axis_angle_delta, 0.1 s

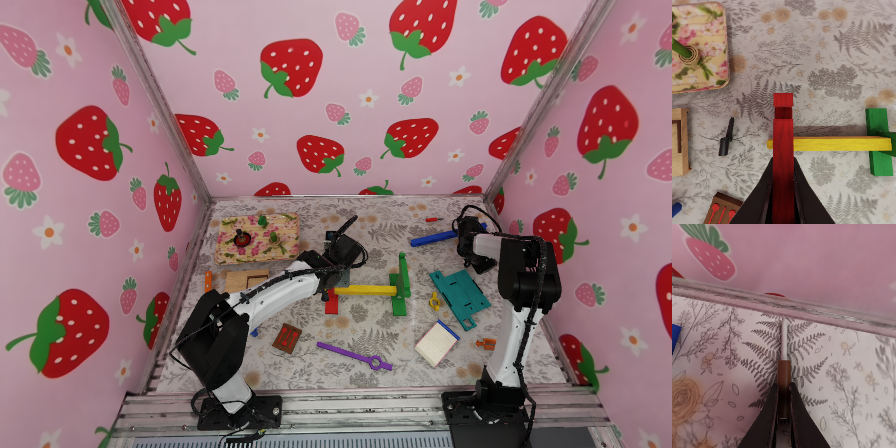R 423 -462 14, 16 -68 -71, -97 -22 0, 13. L 325 75 131, 51 -4 -86, -5 -100 1, 16. Camera -107 71 893, 63 -1 -78, -2 -100 0

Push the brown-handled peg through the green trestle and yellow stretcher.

right position: -0.1 0.0 2.3; rotation: -0.08 -0.80 -0.59 0.2; gripper: 0.0
left position: -0.1 -0.1 -0.2; rotation: -0.94 0.33 0.04 0.1; gripper: 0.0
